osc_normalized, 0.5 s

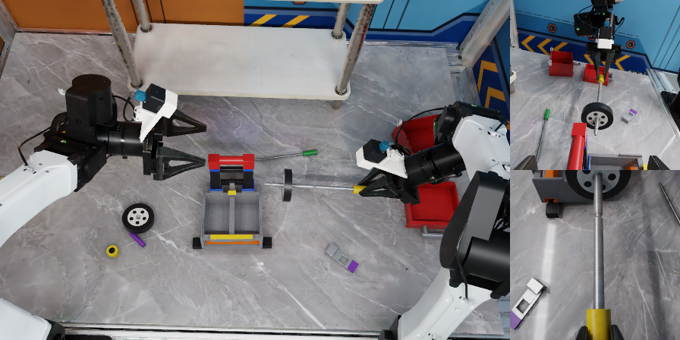R 306 -264 100, -7 73 -68, 99 -1 -12, 16. L 328 49 215, 3 -99 -16, -98 -6 18, 75. Camera -43 -40 890, 43 -1 -90, 2 -100 2

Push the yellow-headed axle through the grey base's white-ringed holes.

[0.142, -0.085, -0.284, -0.015, 0.217, 0.019, 0.97, 0.037, 0.165, -0.285, 0.097, -0.004, -0.004, -0.51]
